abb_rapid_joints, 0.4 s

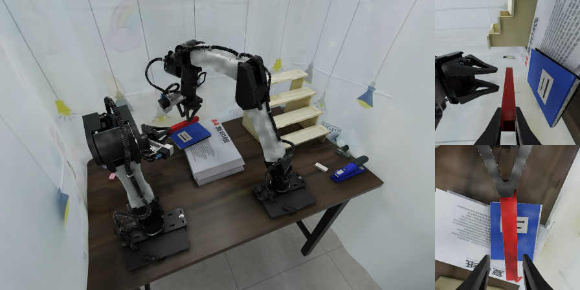R joints 34 120 122 -90 -13 -76, 312 30 187, -9 21 -97, 93 36 -1, 39. L joints 9 83 21 42 78 110, 281 110 159, 36 -93 -7, -3 7 -100, 16. Camera -376 142 678, 69 -24 -68, -34 -94 -1
T_ROB_R: MoveAbsJ [34.1,119.8,122.5,-90.0,-12.8,-76.2], vmax, fine, tool0;
T_ROB_R: g_MoveTo 39.4;
T_ROB_L: MoveAbsJ [9.4,83.3,20.7,41.7,77.8,110.4], vmax, fine, tool0;
T_ROB_L: g_MoveTo 16.5;

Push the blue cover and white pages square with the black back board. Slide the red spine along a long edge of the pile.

T_ROB_R: MoveAbsJ [33.8,120.1,122.2,-89.5,-13.4,-77.1], vmax, fine, tool0;
T_ROB_R: g_MoveTo 33.9;
T_ROB_L: MoveAbsJ [9.4,83.3,20.7,41.7,77.8,110.5], vmax, fine, tool0;
T_ROB_L: g_MoveTo 0.0;
